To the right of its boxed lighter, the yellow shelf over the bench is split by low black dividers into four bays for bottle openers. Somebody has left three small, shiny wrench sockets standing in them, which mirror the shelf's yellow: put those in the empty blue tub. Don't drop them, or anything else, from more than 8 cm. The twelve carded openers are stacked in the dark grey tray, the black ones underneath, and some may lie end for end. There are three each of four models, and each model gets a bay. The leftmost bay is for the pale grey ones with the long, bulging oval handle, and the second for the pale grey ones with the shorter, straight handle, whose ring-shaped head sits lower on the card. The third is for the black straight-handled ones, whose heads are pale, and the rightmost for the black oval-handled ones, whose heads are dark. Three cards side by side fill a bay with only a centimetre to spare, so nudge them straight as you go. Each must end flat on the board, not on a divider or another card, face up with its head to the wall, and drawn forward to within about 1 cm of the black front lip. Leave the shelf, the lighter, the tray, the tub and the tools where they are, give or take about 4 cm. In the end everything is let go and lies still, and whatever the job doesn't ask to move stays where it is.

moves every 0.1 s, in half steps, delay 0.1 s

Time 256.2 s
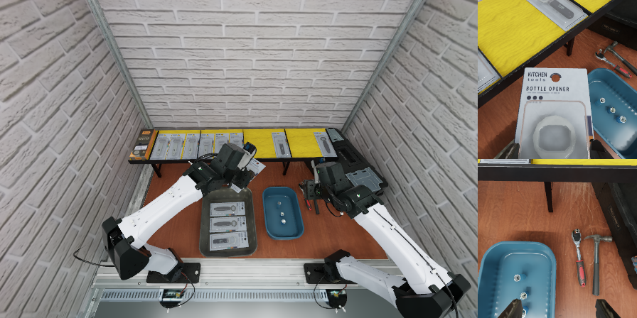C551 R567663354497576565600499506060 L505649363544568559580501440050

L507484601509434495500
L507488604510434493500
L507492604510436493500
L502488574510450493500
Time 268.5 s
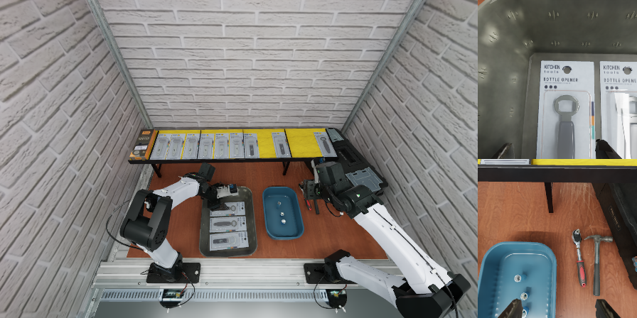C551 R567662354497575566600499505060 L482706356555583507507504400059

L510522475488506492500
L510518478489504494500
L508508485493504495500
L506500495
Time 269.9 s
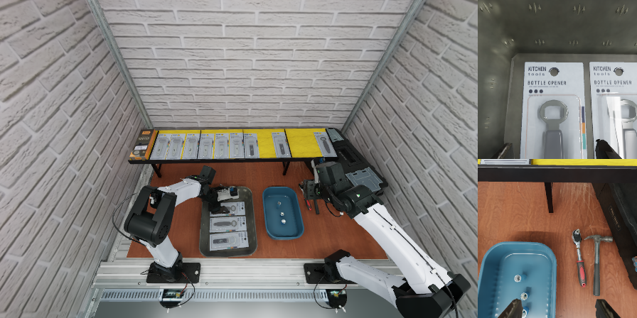C551 R567662354497575566600499505060 L484711353558582501504498400059

L497524500
L496524501
L497516503
L496518501
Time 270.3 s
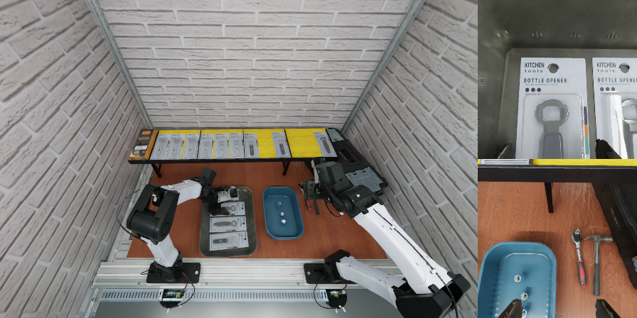C551 R567662354497575566600499505060 L484714353558582501504498400059

L497518503
L497518500
L496514498
L496508498
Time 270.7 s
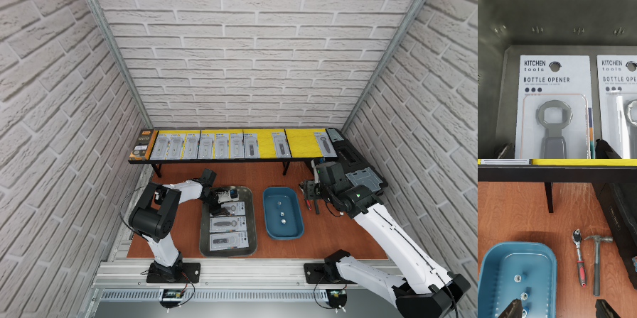C551 R567662354497575566600499505060 L484716354558582501504498400059

L496506498
L496506498
L495506497
L495506497
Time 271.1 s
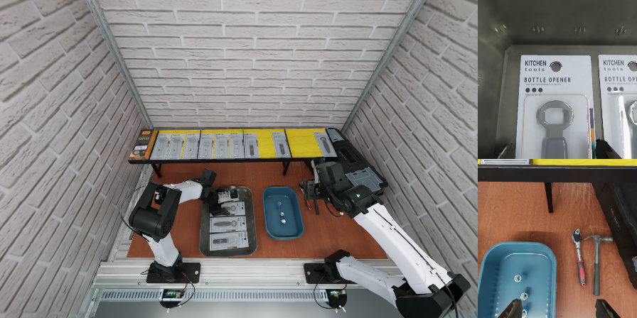C551 R567662354497575566600499505060 L484716354558581501504498400059

L496504498
hold
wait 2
L497502500500500500495
L497502500500500500495
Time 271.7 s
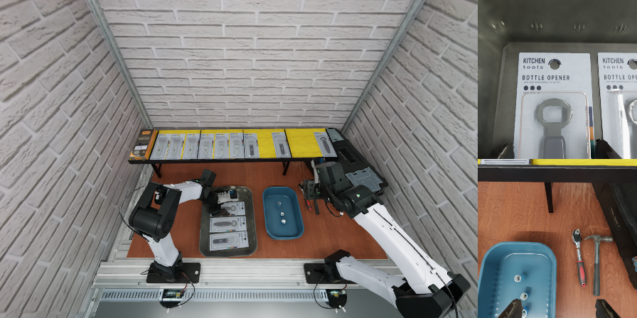C551 R567662354497575566600499505060 L483716354558581501505498400057

L499502499500500500494
L500502497500500500494
L499502499500500500494
L499502499499500501494
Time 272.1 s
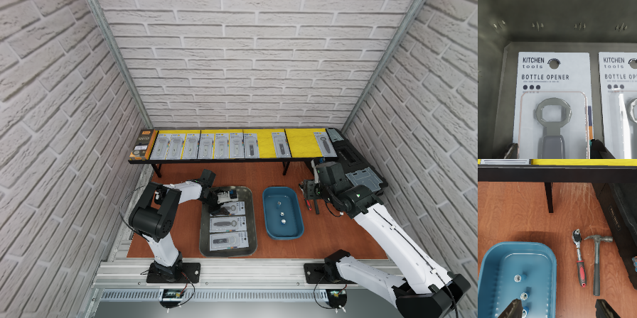C551 R567662354497575566600499505060 L483716354558581501505498400051

L499502499499500501495
L499502499499500501495
L500476497499500501494
L500450500499500501495
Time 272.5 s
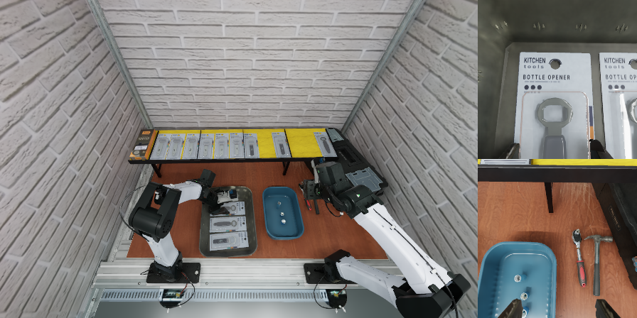C551 R567662354497575566600499505060 L483716354559581502505499400049

L501422501500500503495
L504396507504500499507
L505406506507488499500
L504430496504474499500
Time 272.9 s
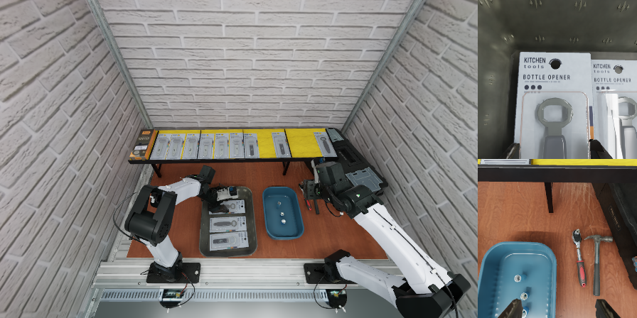C551 R567662354497575566600499505060 L483707354558581502505498400049

L501456486500460500500
L502470482499450501500
L505472490503444500500
L507468502507440499500
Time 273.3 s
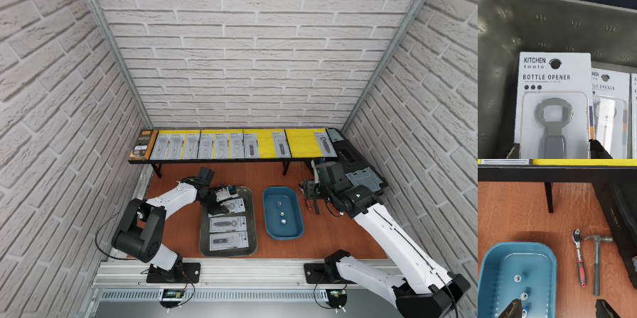C551 R567662354497575566600499505060 L482704348555583510524495403049

L507466507509438498500
L505464509510436496500
L504466510510434496500
L504468510510434496500
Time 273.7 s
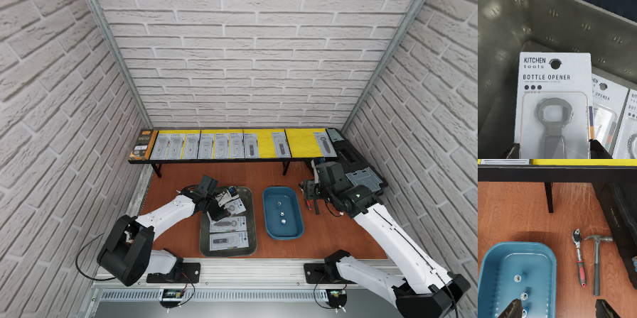C551 R567662354497575566600499505060 L483702344548585523548497412049

L502470511512432495500
L501472513512432495500
L498472513513430494500
L498472513513430494500
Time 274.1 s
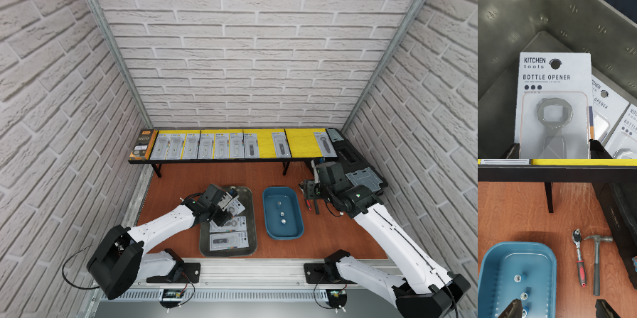C551 R567662354497575566600499505060 L483702341538586535569499428049

L498474513515430492500
L497478511515430492500
L491482508515428492500
L490488504513428494500
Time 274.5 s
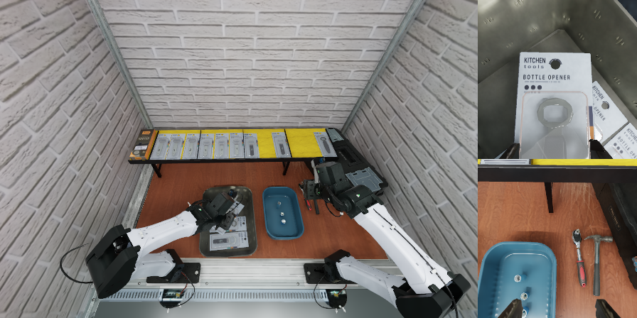C551 R567662354497575566600499505060 L485702339528585545584500446049

L487492504510428496500
L487490504510428496500
L491482508514428495500
L495476510517430492500
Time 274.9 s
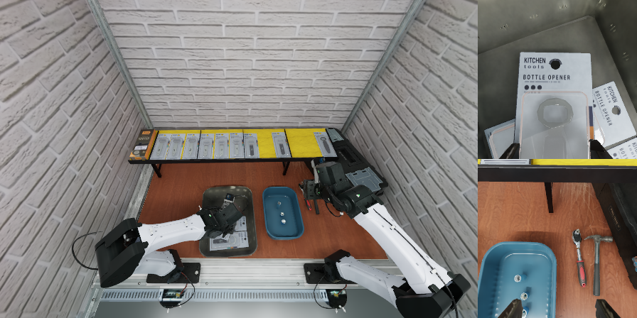C551 R567662354497575566600499505060 L483706336509586550597503476049

L495488510517442492500
L494498508516454494500
L495492512516468494500
L499494514516480494500
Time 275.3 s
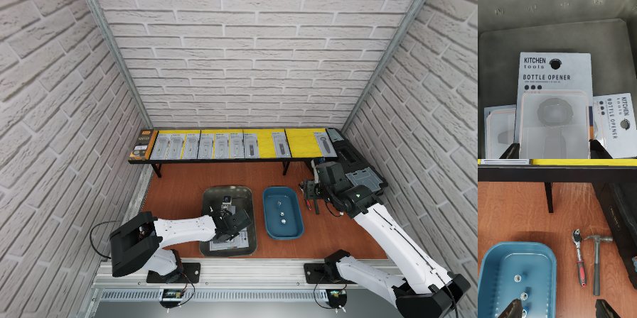C551 R567662354497575566600499505060 L483709334498585552600504497049

L502494517514486495500
L503500516513492496500
L502502514514494498500
L502496514514494498500
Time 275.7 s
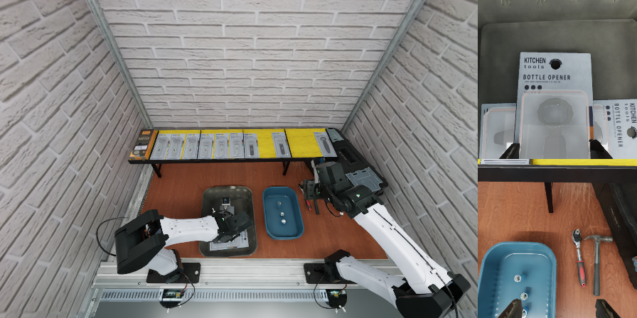C551 R567662354497575566600499505060 L482711335497585553600503501049

L505494514513494496500
L506496516513496496500
L505498514513496496500
L504496513514496498500
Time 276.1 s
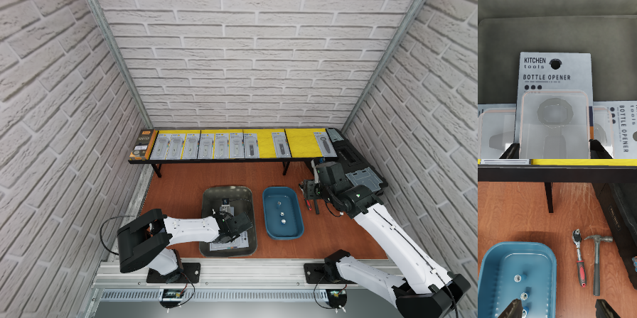C551 R567662354497575566600499505060 L482713335497585553600502502049

L504492513513496499500
L502490511510498499500
L501490510510498499500
L501490507510498499500
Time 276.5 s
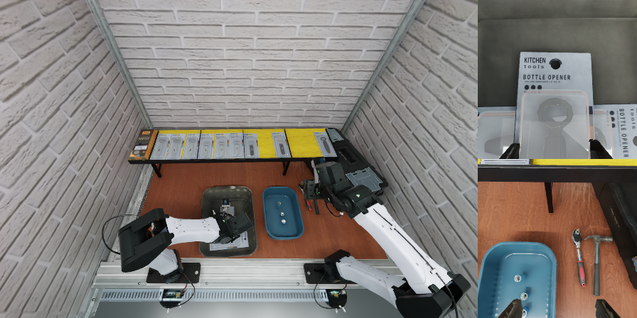C551 R567662354497575566600499505060 L483713335497584555600502502049

L501490507510498499500
L501490507508498500500
L501490507506498500500
L501492507
